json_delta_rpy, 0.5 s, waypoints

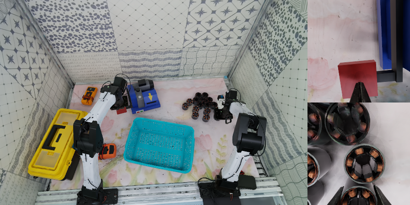R 405 -406 25, 27 0 -96, -5 -100 -2, 43. L 466 198 115, 29 5 -96, 13 -99 -1, 2. Camera -108 22 995, 56 -2 -83, -6 -100 -1

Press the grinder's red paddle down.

{"right": {"position": {"x": -0.8, "y": 0.1, "z": -0.4}, "rotation": {"roll": -0.3, "pitch": -0.1, "yaw": -0.4}, "grip": 0.68}, "left": {"position": {"x": -0.6, "y": 0.1, "z": 9.1}, "rotation": {"roll": -0.2, "pitch": 0.1, "yaw": -0.2}, "grip": 0.47}}
